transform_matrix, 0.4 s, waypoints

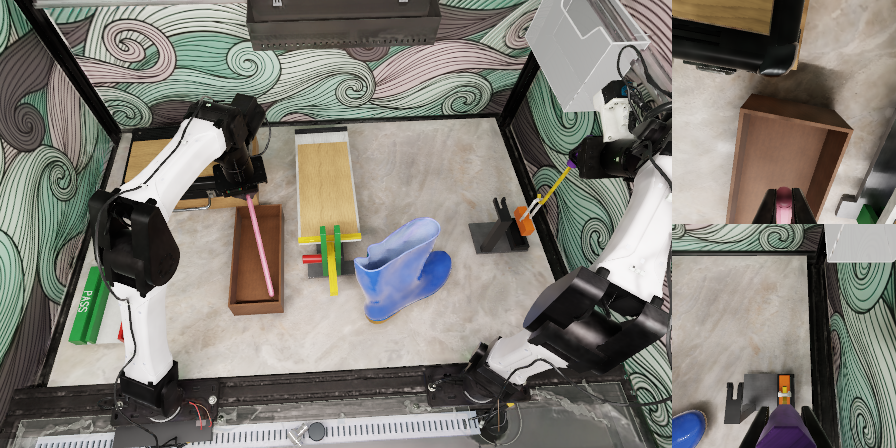R 327 -479 313, 69 2 -72, 1 -100 -1, 20. L 401 149 139, 10 1 -99, 21 -98 1, 10. Camera -124 -23 853, 52 -2 -85, -5 -100 -1
right matrix: 0.721 0.013 0.692 0.327 0.003 -1.000 0.016 -0.479 0.693 -0.010 -0.721 0.313; gripper: 0.020
left matrix: 0.972 0.215 0.100 0.401 0.215 -0.977 0.009 0.149 0.100 0.013 -0.995 0.139; gripper: 0.010

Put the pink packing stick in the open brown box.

right matrix: 0.728 0.009 0.686 0.327 -0.001 -1.000 0.014 -0.479 0.686 -0.010 -0.728 0.313; gripper: 0.000
left matrix: 0.974 0.226 -0.009 0.392 0.226 -0.974 0.013 0.155 -0.005 -0.014 -1.000 0.106; gripper: 0.000
